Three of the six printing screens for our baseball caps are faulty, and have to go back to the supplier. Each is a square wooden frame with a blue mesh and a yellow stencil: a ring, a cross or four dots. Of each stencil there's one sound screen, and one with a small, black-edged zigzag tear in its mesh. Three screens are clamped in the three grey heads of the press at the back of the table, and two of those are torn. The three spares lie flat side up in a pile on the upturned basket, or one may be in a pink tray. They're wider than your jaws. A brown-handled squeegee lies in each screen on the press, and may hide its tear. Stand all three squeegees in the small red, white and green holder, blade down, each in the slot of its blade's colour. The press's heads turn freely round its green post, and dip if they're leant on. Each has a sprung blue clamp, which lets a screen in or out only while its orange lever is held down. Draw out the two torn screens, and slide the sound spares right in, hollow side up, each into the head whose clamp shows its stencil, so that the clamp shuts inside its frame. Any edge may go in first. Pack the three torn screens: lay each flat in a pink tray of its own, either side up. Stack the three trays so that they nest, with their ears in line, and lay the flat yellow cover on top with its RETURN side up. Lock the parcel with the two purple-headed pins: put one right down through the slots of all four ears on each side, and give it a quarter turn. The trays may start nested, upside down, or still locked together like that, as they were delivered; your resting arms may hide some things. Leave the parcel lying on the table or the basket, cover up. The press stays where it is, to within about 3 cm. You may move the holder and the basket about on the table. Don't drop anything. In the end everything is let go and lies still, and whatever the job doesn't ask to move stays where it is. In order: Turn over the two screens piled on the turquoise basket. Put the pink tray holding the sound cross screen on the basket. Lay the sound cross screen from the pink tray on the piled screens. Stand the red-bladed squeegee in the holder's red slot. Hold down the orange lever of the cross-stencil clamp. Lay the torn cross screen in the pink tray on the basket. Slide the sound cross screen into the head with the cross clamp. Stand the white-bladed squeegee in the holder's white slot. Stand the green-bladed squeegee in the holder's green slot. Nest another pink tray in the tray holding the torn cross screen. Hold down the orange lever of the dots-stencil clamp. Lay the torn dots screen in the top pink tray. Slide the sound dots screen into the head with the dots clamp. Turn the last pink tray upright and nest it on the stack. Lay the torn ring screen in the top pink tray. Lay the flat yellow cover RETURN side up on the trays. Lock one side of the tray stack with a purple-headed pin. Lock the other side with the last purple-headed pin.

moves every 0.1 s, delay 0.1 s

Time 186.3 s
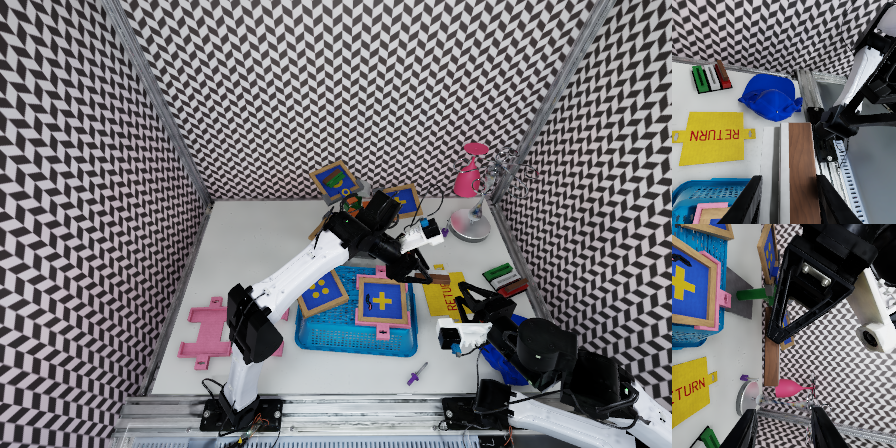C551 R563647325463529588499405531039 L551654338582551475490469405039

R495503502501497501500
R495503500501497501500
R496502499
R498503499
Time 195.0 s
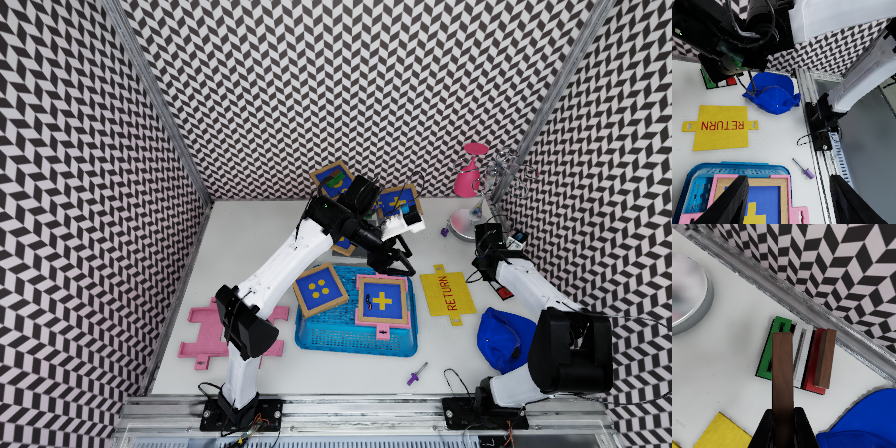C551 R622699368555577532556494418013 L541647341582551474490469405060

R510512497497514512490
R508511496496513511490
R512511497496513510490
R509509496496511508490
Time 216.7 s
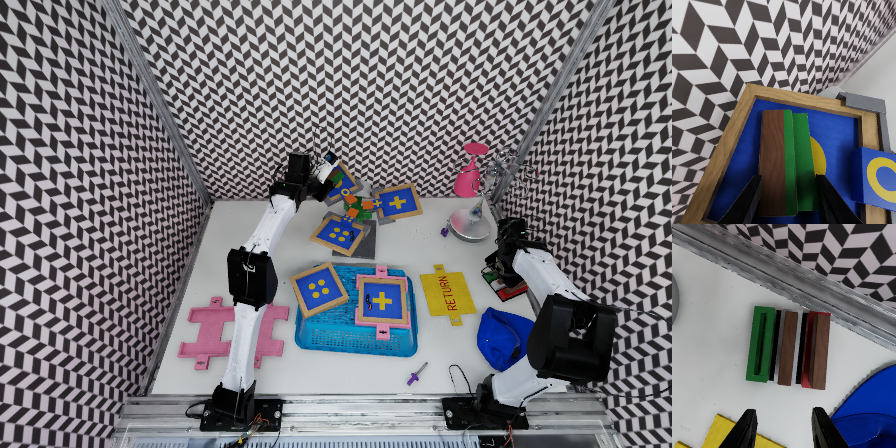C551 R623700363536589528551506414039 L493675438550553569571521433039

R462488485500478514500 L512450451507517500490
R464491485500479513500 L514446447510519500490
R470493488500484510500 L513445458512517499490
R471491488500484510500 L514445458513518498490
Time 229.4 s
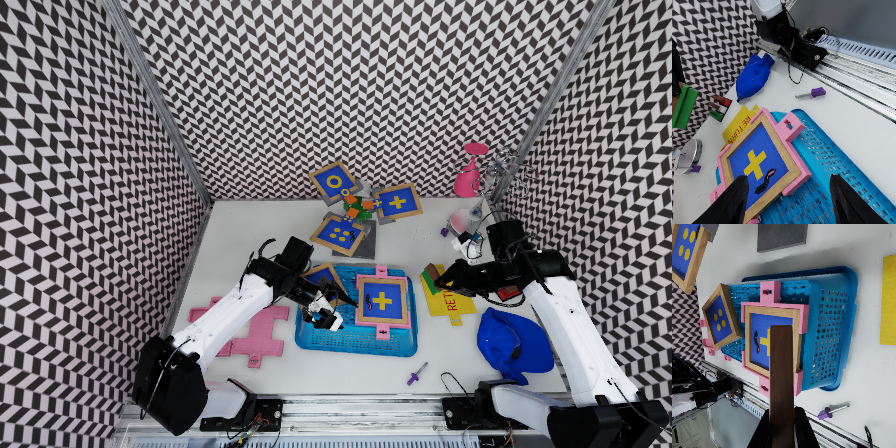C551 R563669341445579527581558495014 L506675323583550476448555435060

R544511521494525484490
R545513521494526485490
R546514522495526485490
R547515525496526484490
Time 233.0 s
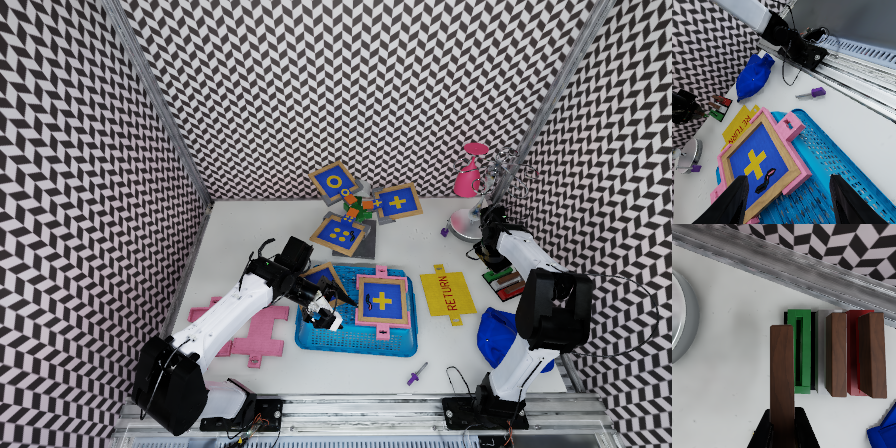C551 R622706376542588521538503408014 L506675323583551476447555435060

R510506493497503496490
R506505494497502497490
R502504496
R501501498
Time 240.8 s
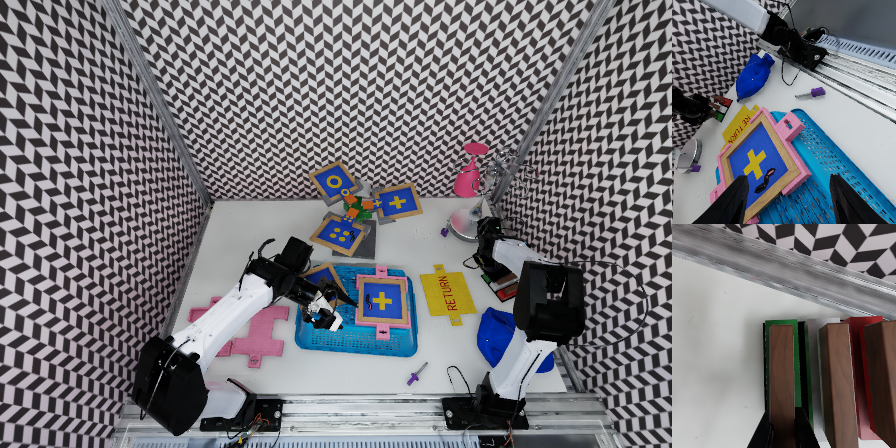C551 R626717375547587517535500406014 L506675323583551476447555435060

R498503498498499503490
R498502498498499503490
R498502498498499503490
R498502498498499503490
R498502498498500503490
R498502498
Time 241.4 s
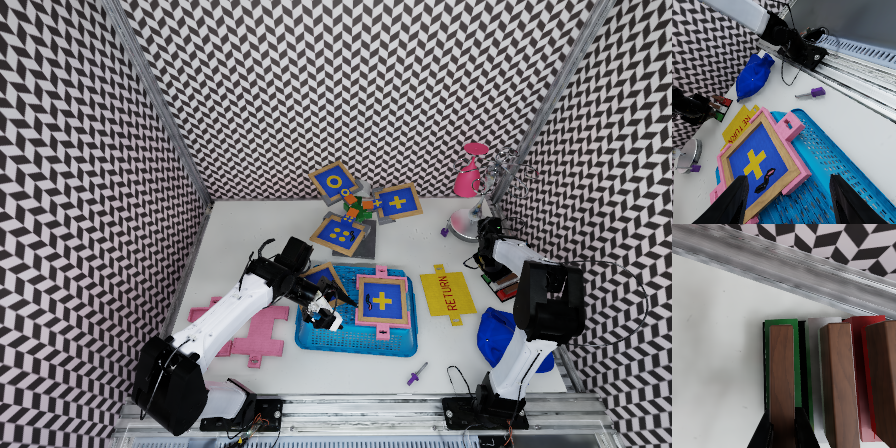C551 R626717375546587517535500406014 L506675323583551476447555435060

R498502499
R498502499
R498502499
R499502499
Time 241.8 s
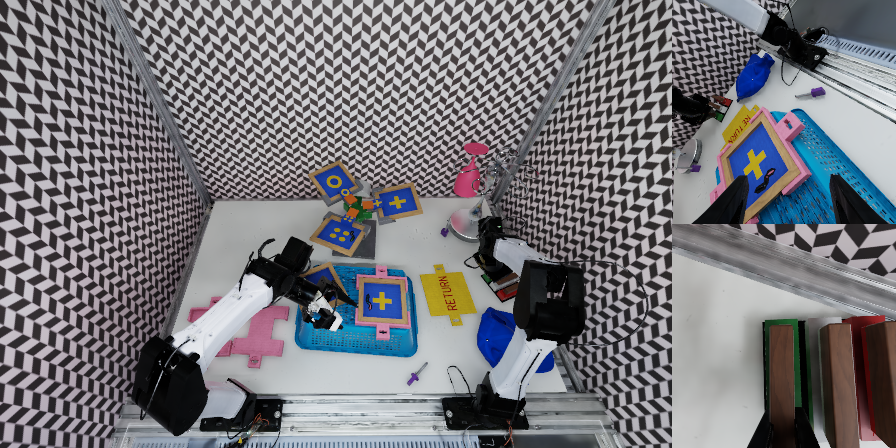C551 R626717375546587516535499406014 L506675323583551476447555435060

R499502499
R499502499
R499502499
R499502499
R499502499
R499502499
R499502499
R499502499
R499502499
R499502499
R499502499
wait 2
R499502499500499500514
R499501499500499500510
R499501499500500500508
R503495501
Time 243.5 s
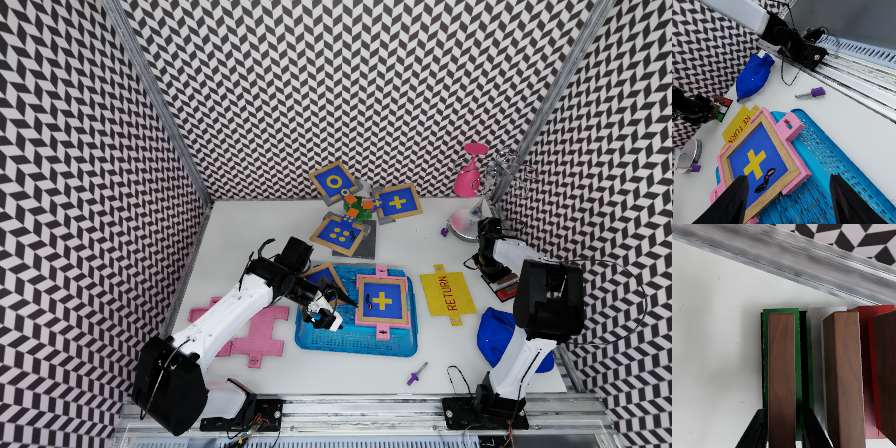C551 R625719374543589516535499406024 L506675323583551476447555435060

R503495501
R503495501
R503495501
R503490501 L495502499499497501492
R503484501 L491504499497494501492
R503475501 L481507498494487503495
R503467501 L474508498492481504500
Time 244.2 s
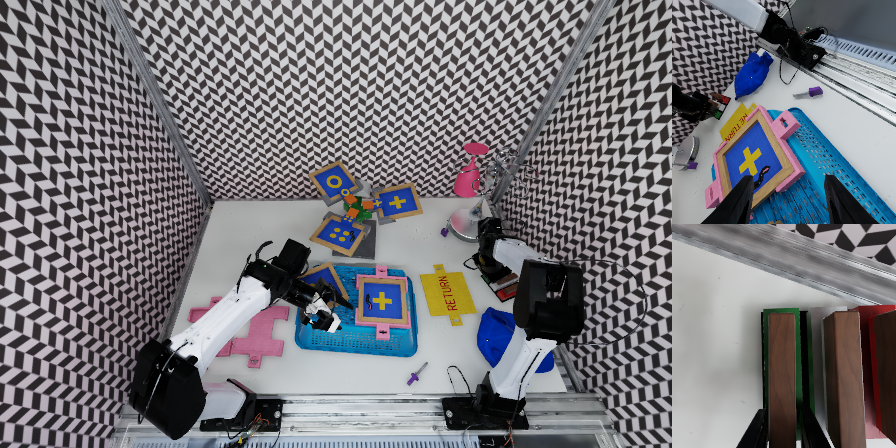C551 R625718373542589514535498406023 L503677322583551478450552431052

R504465504503500497500 L470509499491477505500
R504463507505500497500 L469509500490476505500
R504465507506500497500 L469510502489475505500
R505465508506500497500 L468512502487475506500
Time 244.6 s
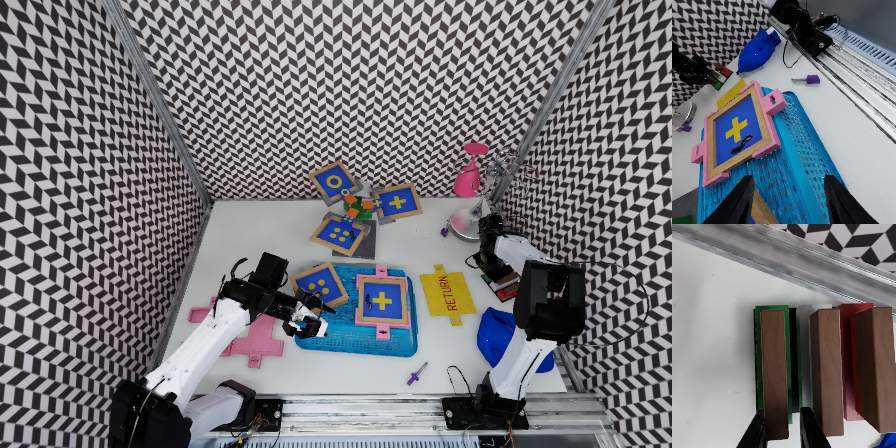C551 R624715372542590511535495407023 L492680320585553494466544417052

R505469508506500497500 L467513500486475506500
R505472509507500497500 L467514498486475506500
R505474508507500496500 L466515496485475506500
R505475509507500496500 L466516496485475506500
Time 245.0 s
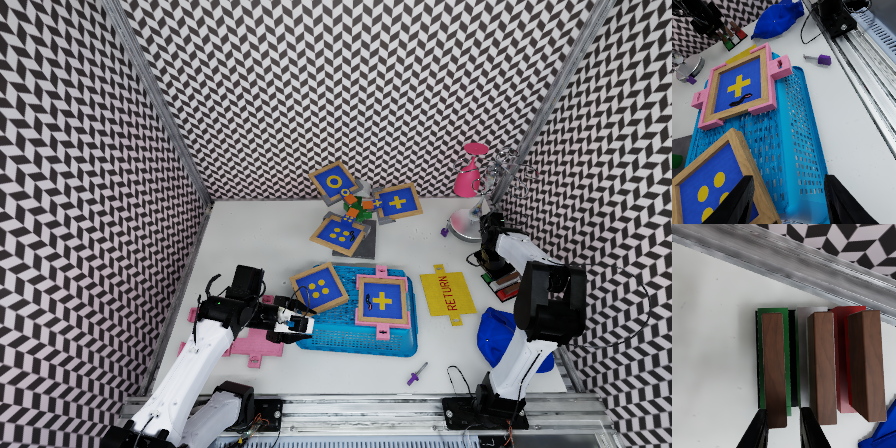C551 R624714372542590511535495407023 L481683320582557510488534407052

R505475509507500496500 L466516496485475506500
R505475509507500496500 L466516494484476506500
R505477508507500497500 L465516493484476506500
R505484506505500497500 L465516492484477506500
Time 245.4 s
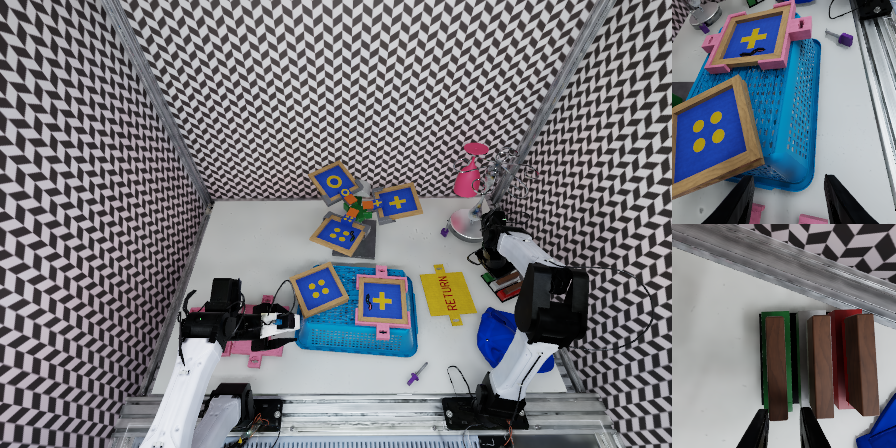C551 R624709373542589515536498407023 L470686320574563524513522403052

R504494503502501497500 L466517491484477506500
R503500501 L466517490485478506500
R502502501 L466517490486478506500
R501502501 L466517489486478505500
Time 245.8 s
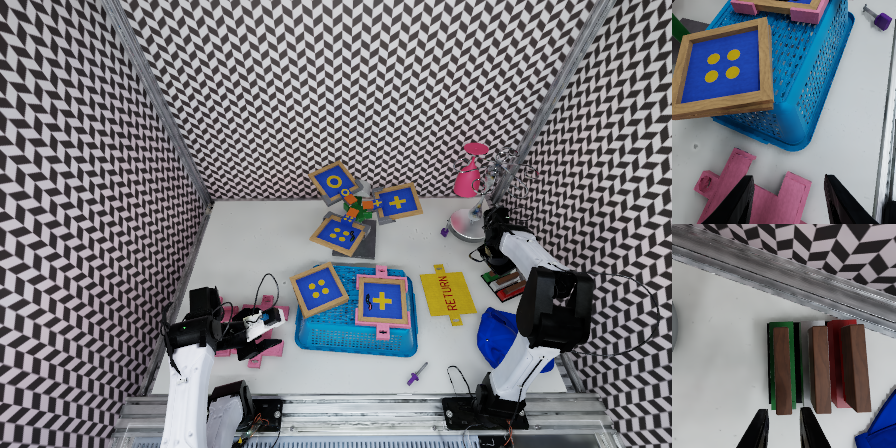C551 R625707374544588516535499406023 L458690319563570535538511408052

R500503502 L467516489486479505500
R500503501 L467516489486480505500
R500503501 L467515489486481506500
R499503500 L467516489486480506500
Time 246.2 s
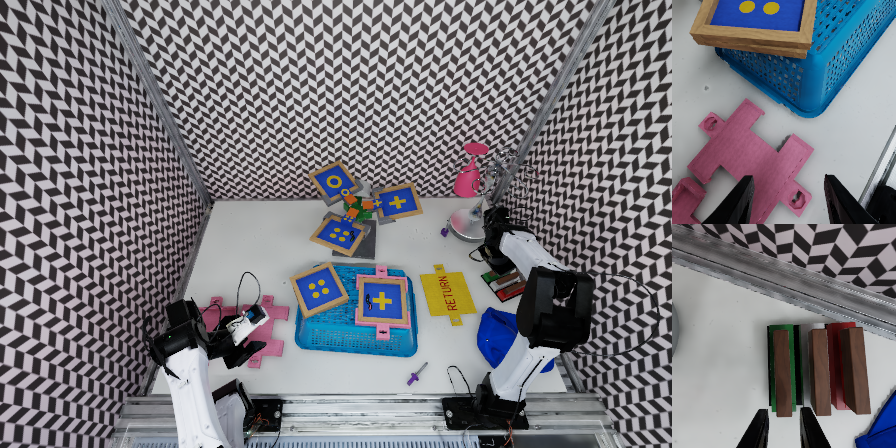C551 R626706374545588516535500406023 L448694317551576541558505419052

R499504500 L467516490486480506500
R499503500 L466515490486479505500
R500503500 L465516490485478504500
R500503500 L464516491485477504500
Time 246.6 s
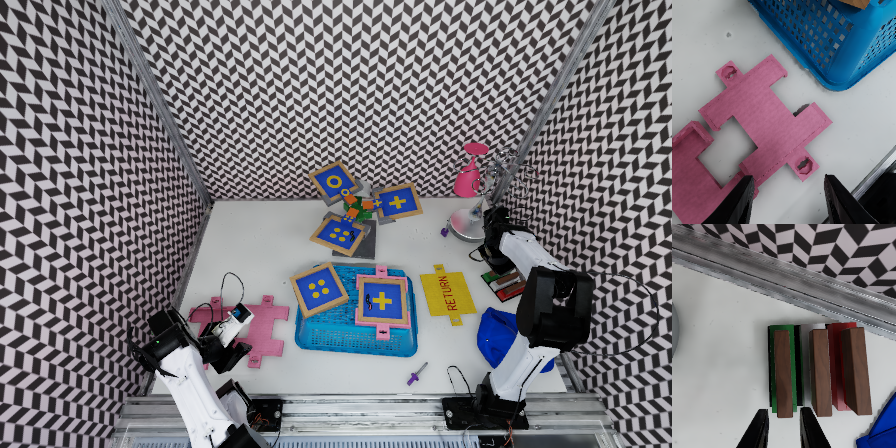C551 R626707374545588516535499406023 L436698315535584541577499436052

L463516492486477505500
L461515493487476506500
L460515494487475507500
L459515494487475507500
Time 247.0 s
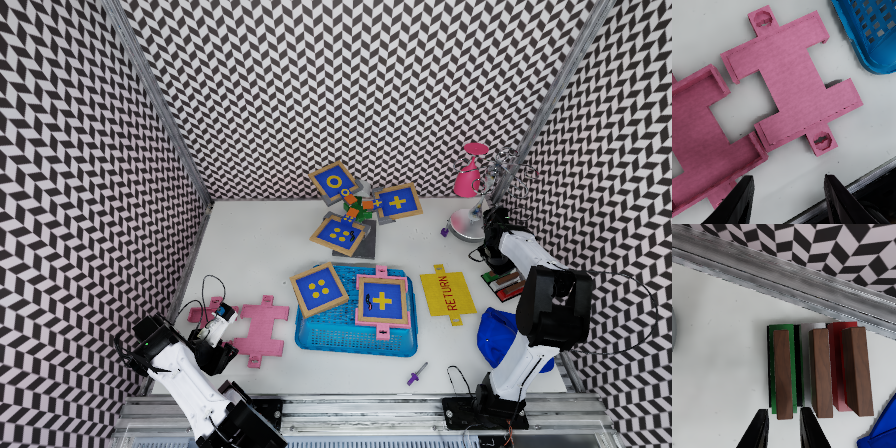C551 R626707374545588516535499406023 L426702312523590537590495457052

L459515494486474507500
L458514494487474507500
L468510496490480506500
L470508496492482506500
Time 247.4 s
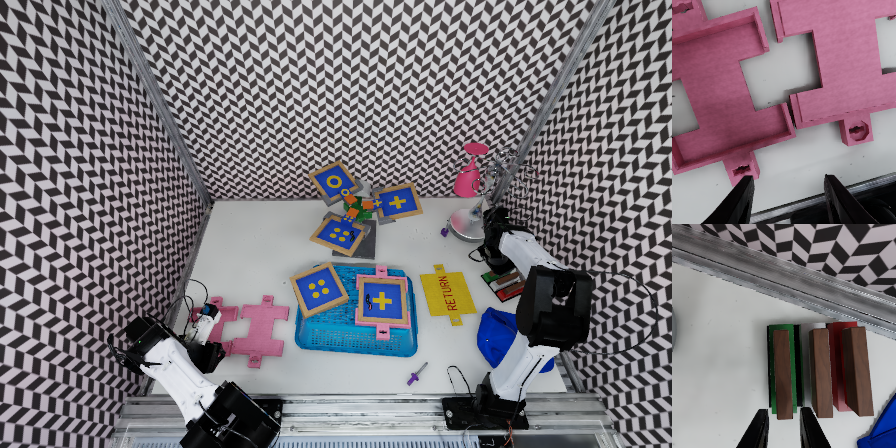C551 R626707374545588516535499406023 L416707310513595529597493479052

L472506497493484506500
L473507497493485505500
L475506498494487505500
L479505498496489505500
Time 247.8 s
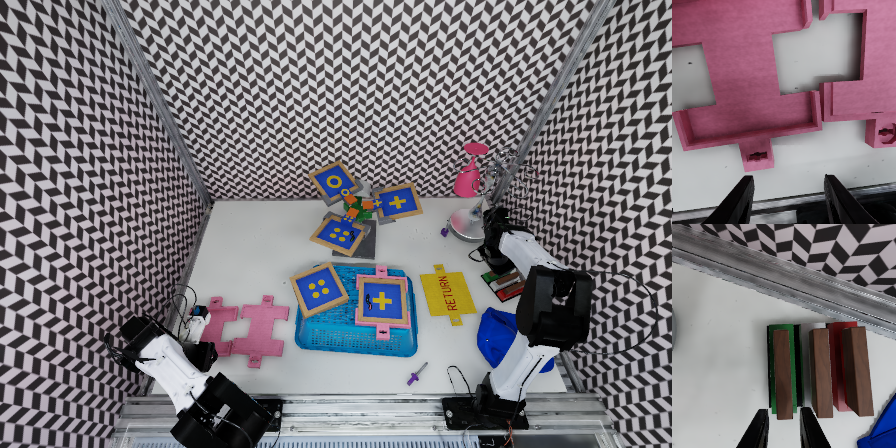C551 R626707374545588516535499406023 L411709309508597523599494492052

L482505499497491505500
L484506499498493504500
L486508498497494503500
L487509497497495503500
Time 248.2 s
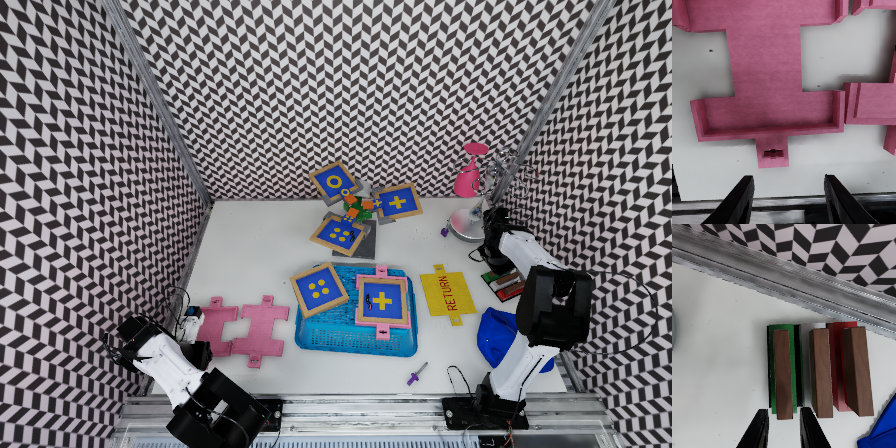C551 R626707374545588516535499406023 L407710309504598522600497498052

L489508498497495503500
L491506498498496503500
L492504499499497502500
L493503499499498502500
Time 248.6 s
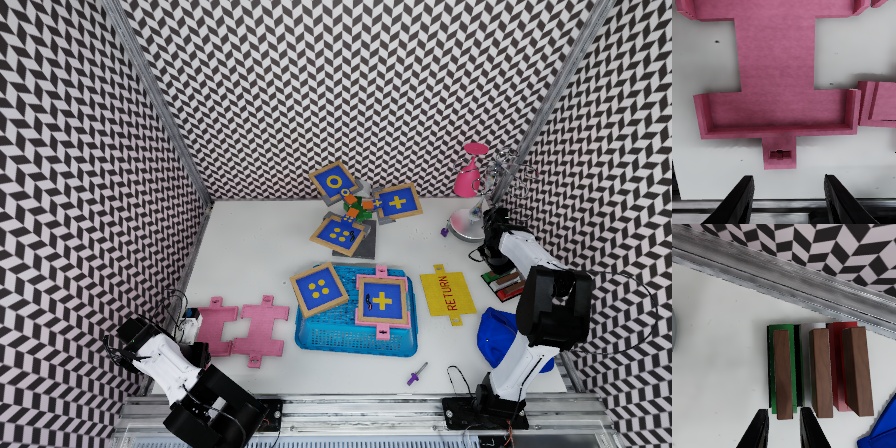C551 R626707374545588516535499406023 L406712308502598521600498500052

L494502499
L495502500
L496502500
L496502500
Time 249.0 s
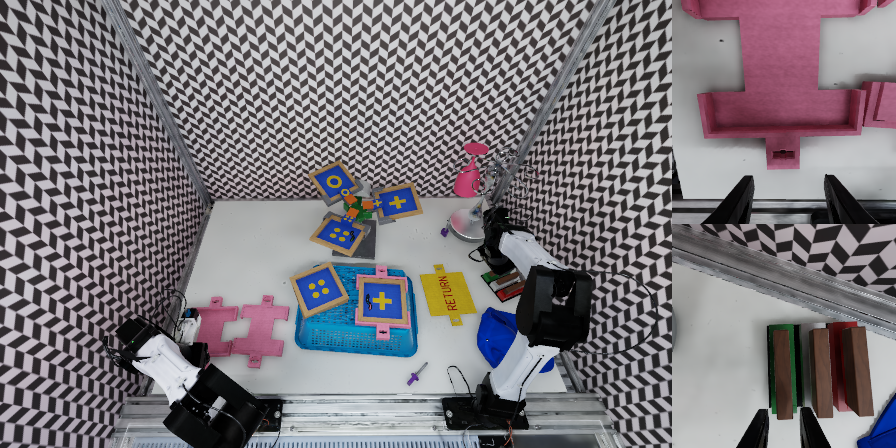C551 R626707374545588516535499406023 L405712308501598521600499501052

L498501500
L499501500
hold
hold
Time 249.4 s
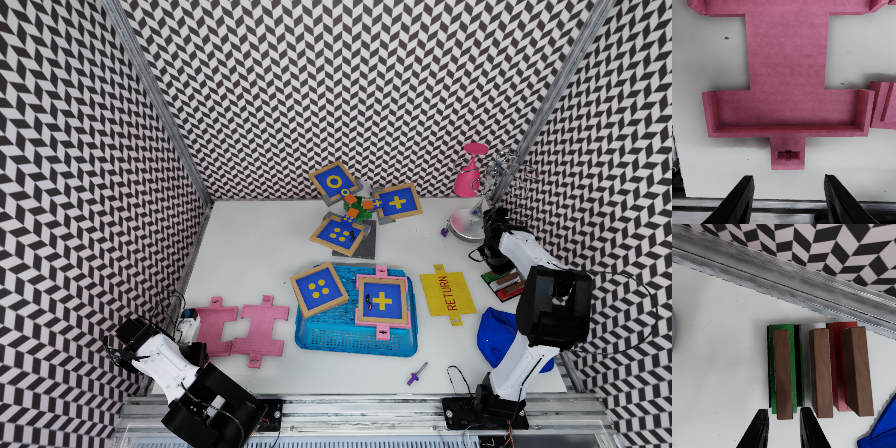C551 R626707374545588516535499406023 L404713308500598520600500502052

hold
L500508501
L500515502
L500516502
L498514502
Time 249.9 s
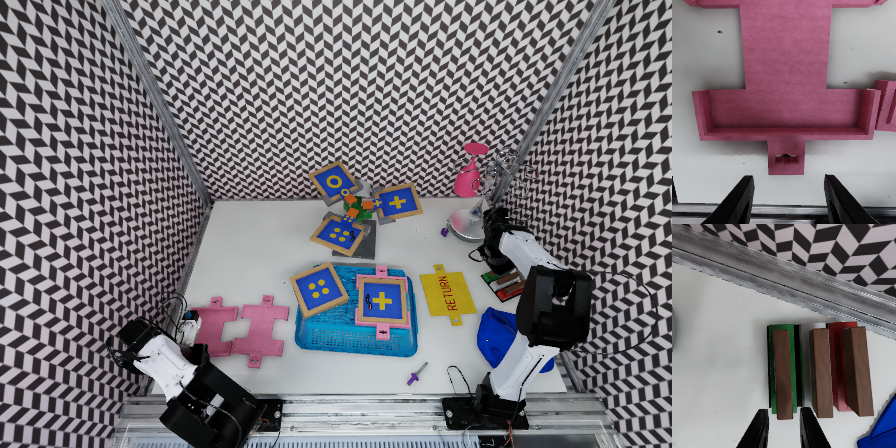C551 R626707374545588516535499406023 L405717307502598519600498503052

L496511504
L497511503
L497510503
L497506503
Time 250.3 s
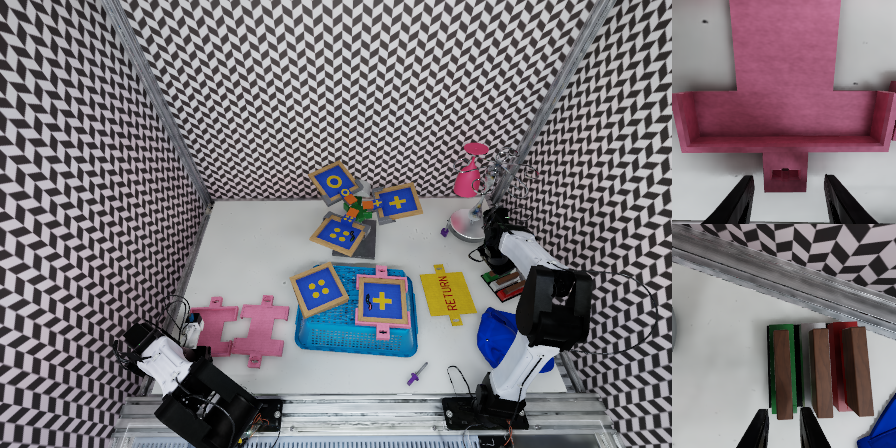C551 R626707374545588516535499406023 L405720308501598519600498503052

L497506503
L498507502
L499509502
L499506502
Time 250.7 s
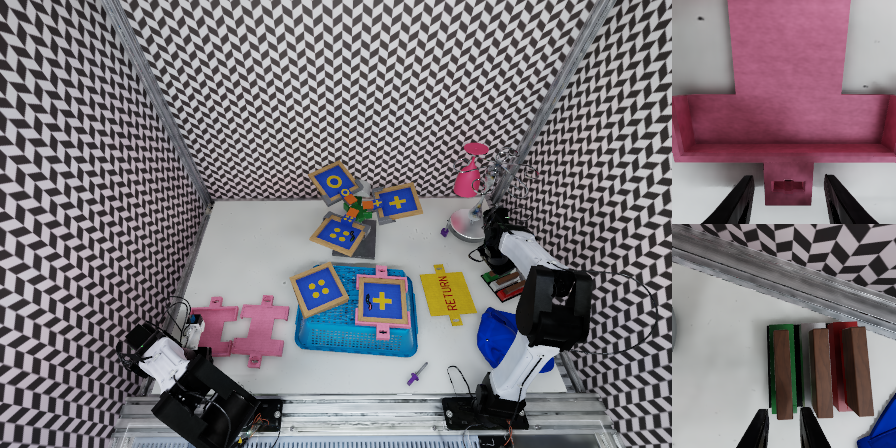C551 R626707374545588516535499406023 L405723308501598519600499503052

L498502502
L498500502
hold
hold
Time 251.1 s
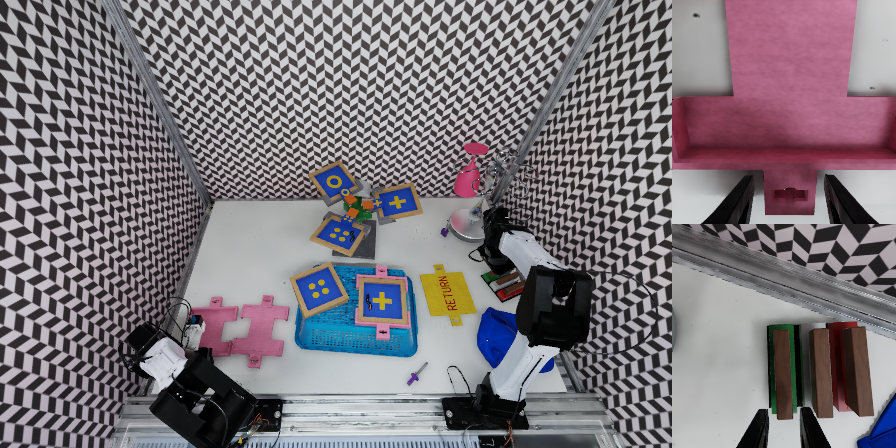C551 R626707374545588516535499406023 L404724308500598520600499503052

hold
hold
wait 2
L501500500500501500460
L501500500500501500460
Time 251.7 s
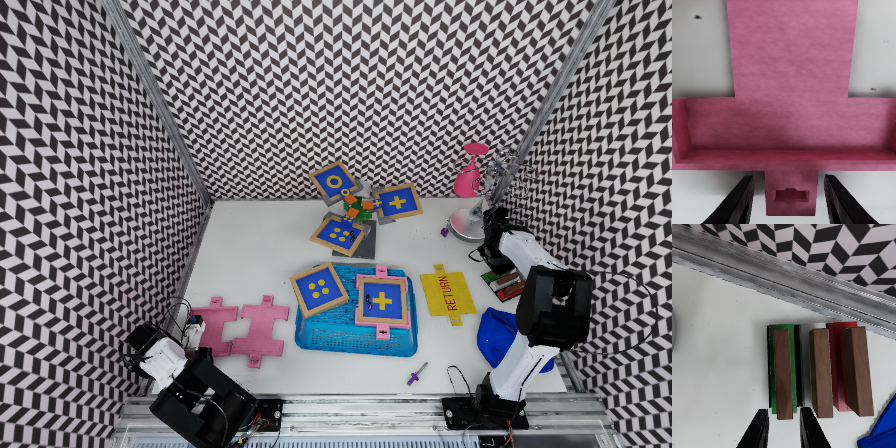C551 R626707374545588516535499406023 L404724308500598520600500503033

L501500500500501500467
L501500500500501500469
L501500500500501500469
L501500500500501500469
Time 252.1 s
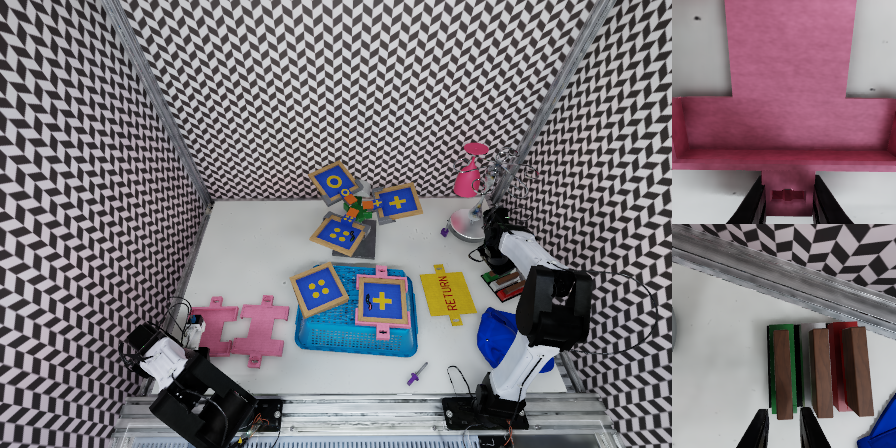C551 R626707374545588516535499406023 L404724308500598520600500502032

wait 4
L500496500
L500492500
L500485500
L499479501
L502470503
L507465504
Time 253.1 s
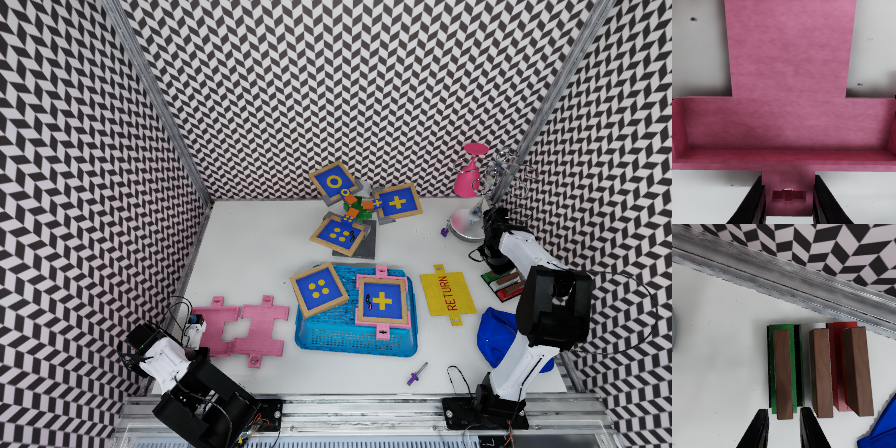C551 R626707374545588516535499406023 L405720308500598520600500501032

L524458504
L537454503500497499490
L548451502499495498490
L552451499498492497490
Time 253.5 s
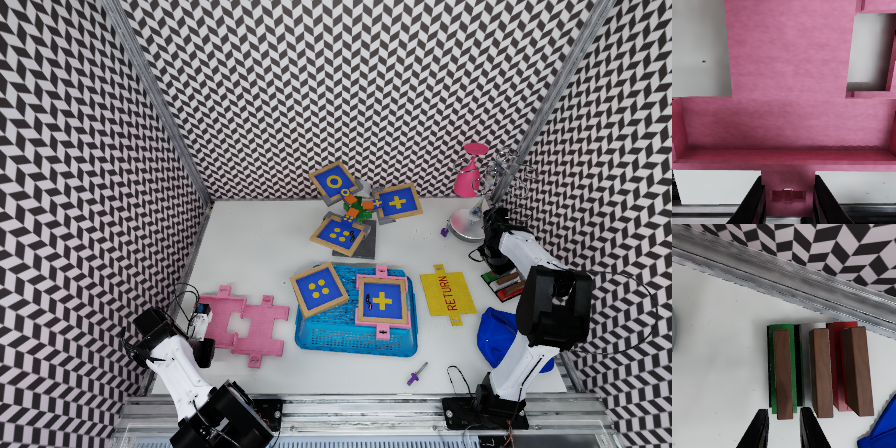C551 R626707374545588516535499406023 L415707312499597523600503493032

L554454497497490496490
L553455496497487497490
L552457496496485497490
L549457497497482499490
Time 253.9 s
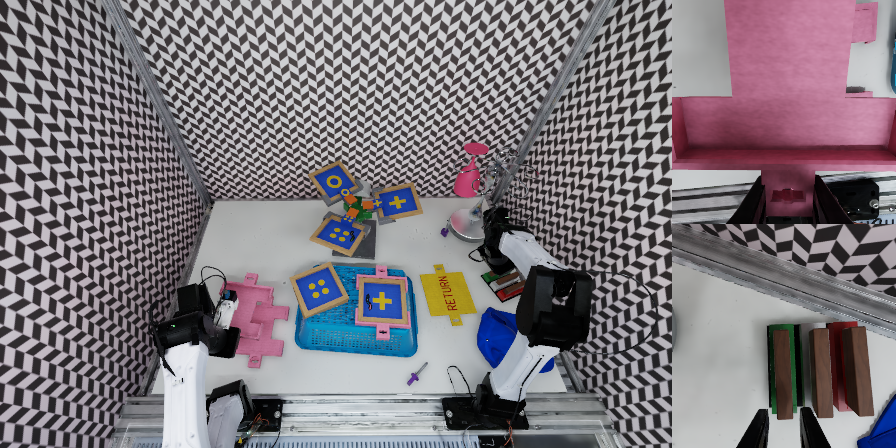C551 R626707374545588516535499406023 L436693313503598522599501484032

L541463499498480499490
L533471501498479500490
L528475503498479500490
L516481504500482501490
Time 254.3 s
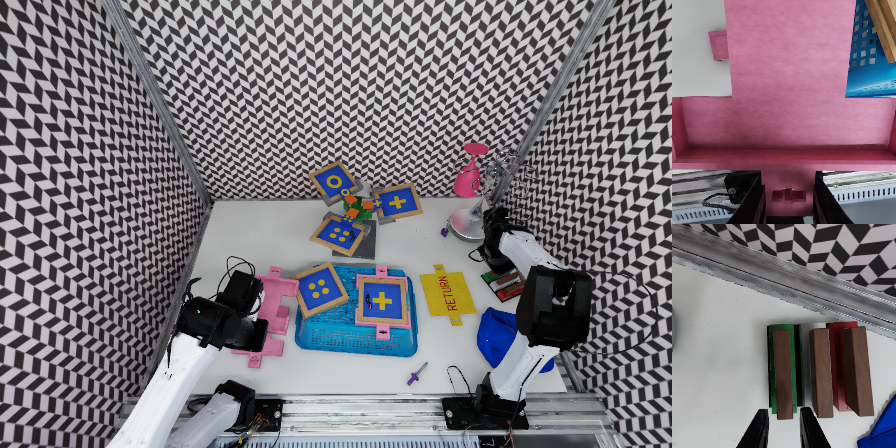C551 R626707374545588516535499406023 L451683312503598517599499488032

L519481506501485500490
L524483507499488500490
L534479508499492499490
L525483508500492499490
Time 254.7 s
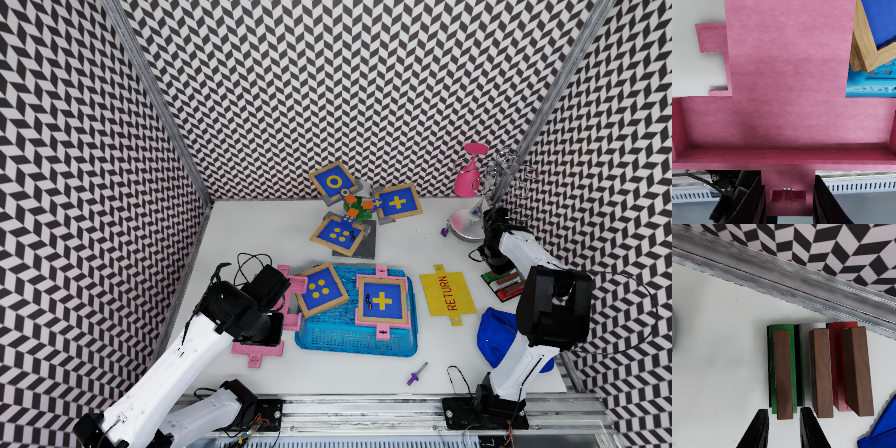C551 R626707374545588516535499406023 L461679314502599513600499492032

L525486507500491499490
L529487506500492499490
L539486508499494500490
L529490508500494500490
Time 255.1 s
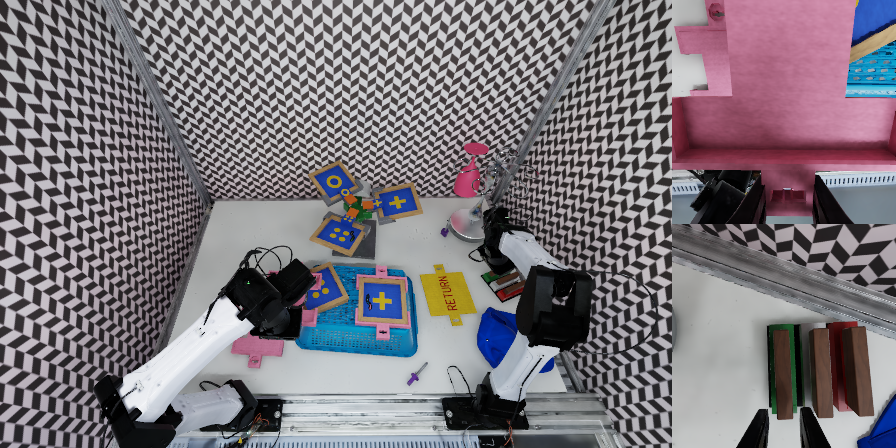C551 R626707374545588516535499406023 L471677315502599510600499493032

L529492508501494500490
L531493507502495500490
L541493508502496501490
L530495508502495501490
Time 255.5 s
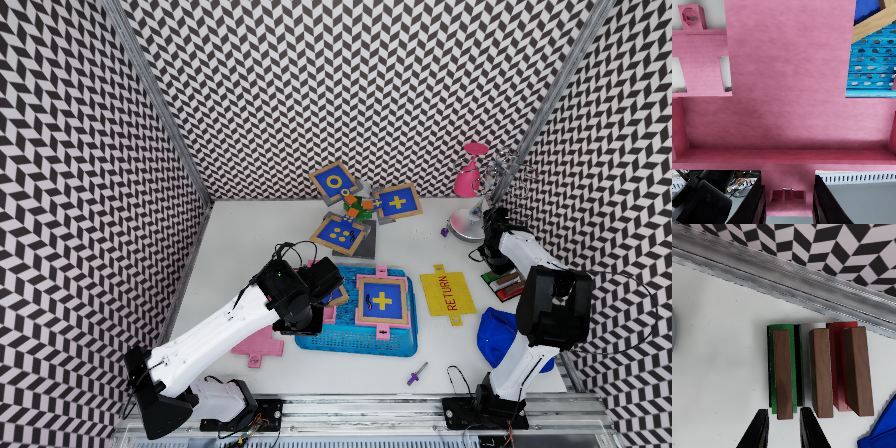C551 R626707374545588516535499406023 L483676315501600508600500492032

L529497510503495501490
L531498510504495501490
L540499512505496501490
L531500510505496501490
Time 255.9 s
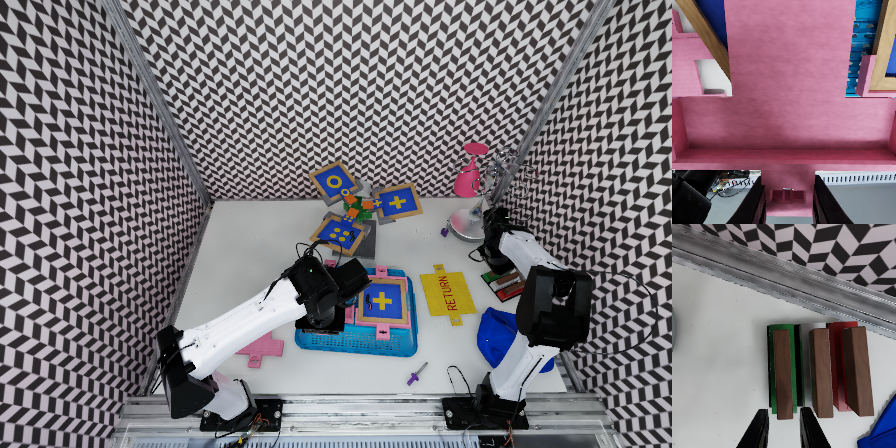C551 R626707374545588516535499406023 L494677316499600508600502491032

L530502512506495500490
L532502513508496499490
L542504514509497499490
L533503513507497499490
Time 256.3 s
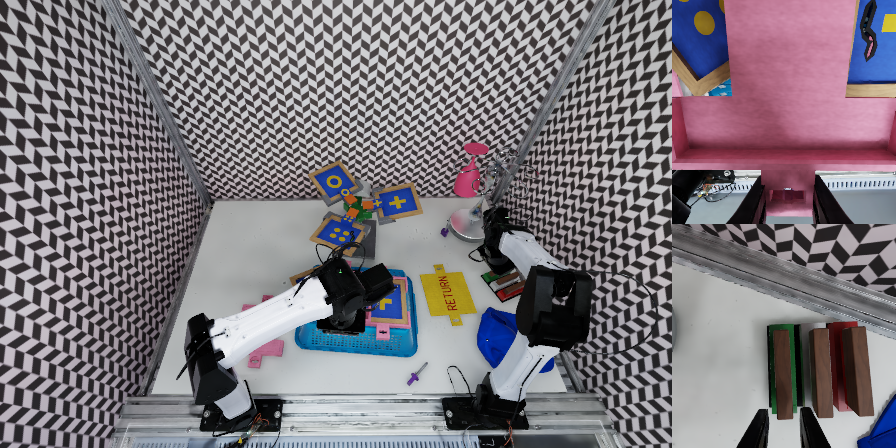C551 R626707374545588516535499406023 L504680317498599510599503490032

L529504513507496498490
L525503512508496497490
L527503512508496497490
L527503511508497497490
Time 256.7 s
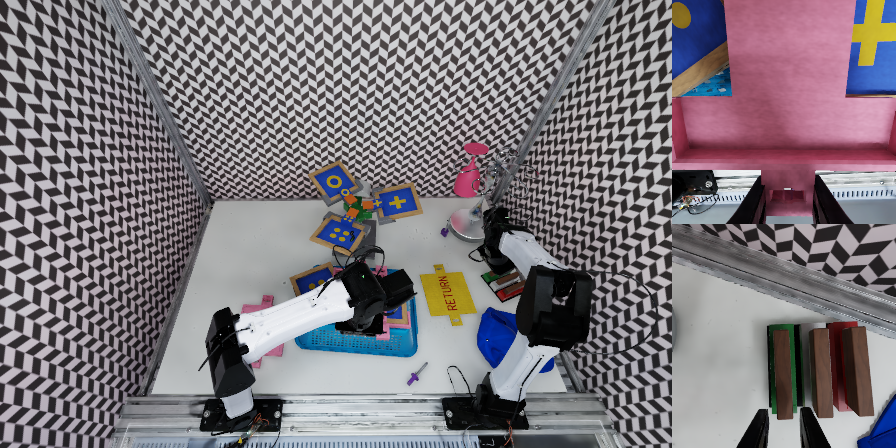C551 R626707374545588516535499406023 L512683318499599513599503490032

L524502512507496497490
L517500511506496497490
L514500510506496498490
L511501509506496498490
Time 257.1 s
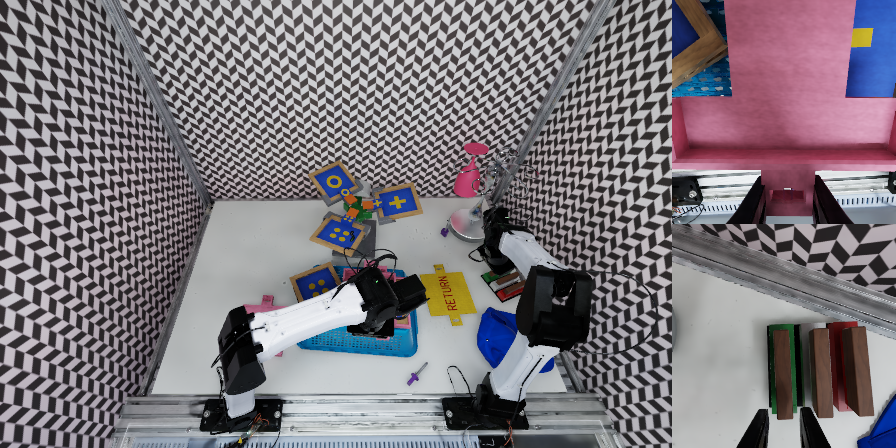C551 R626707374545588516535499406023 L517685318500599515599501490032

L511502507505497499490
L511502507505497498490
L510504507505497499490
L509504507505496499490
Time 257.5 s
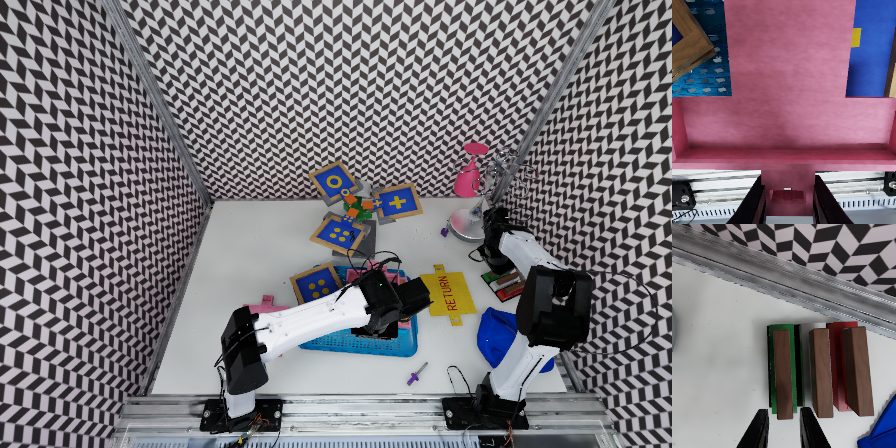C551 R626707374545588516535499406023 L520686318502599516599500489032

L506504507504496500490
L503503508504496501490
L502502508504496501490
L501501508504497501490
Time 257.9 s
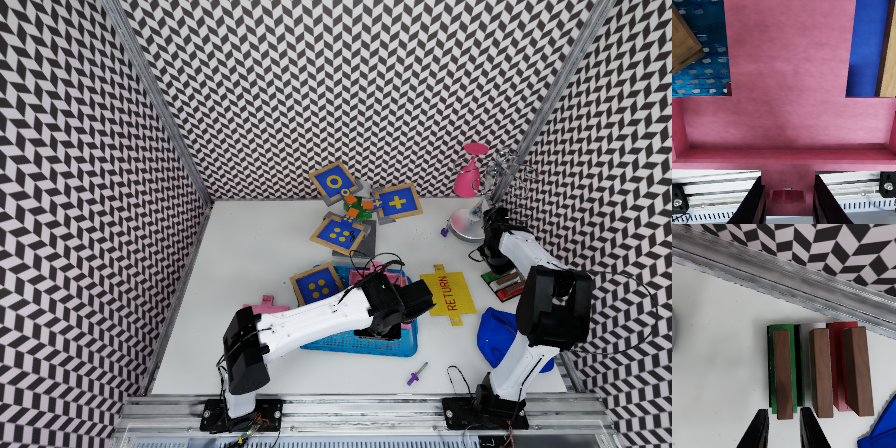C551 R626707374545588516535499406023 L521686318502599517599499490032

L501501507504497501490
L501501507503497501490
L501501506503497500490
L501500505
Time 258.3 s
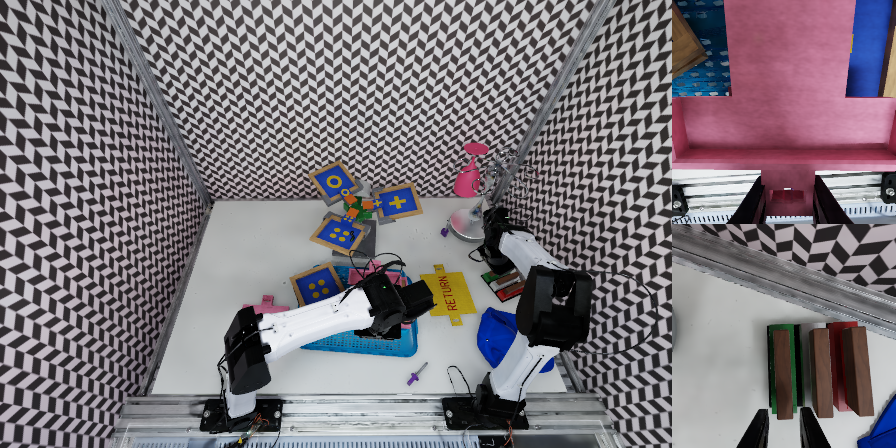C551 R626707374545588516535499406023 L521687319501598519600501492032

L501498504
L500498502
L500498501
hold
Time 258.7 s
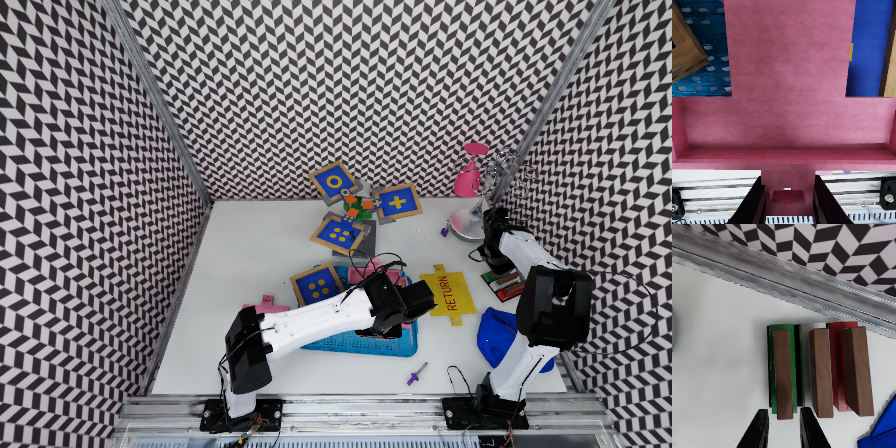C551 R626707374545588516535499406023 L521687320501598520600500493032

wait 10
L506501499
L510503499
L513505499
L512510497
